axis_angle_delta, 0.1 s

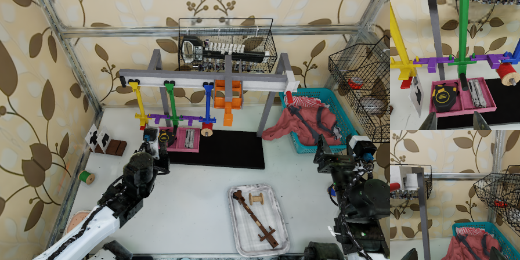R 259 -326 364, 98 -7 17, -7 -100 0, 68. L 320 176 271, 96 -16 -24, -16 -99 -1, 36. Camera -115 49 881, 62 2 -78, 0 -100 -2

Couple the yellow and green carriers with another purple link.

right position: 0.0 0.0 0.0; rotation: 0.04 0.68 0.73 0.1
left position: -2.8 -0.3 -1.2; rotation: -0.19 -0.76 0.63 6.4; gripper: 3.6
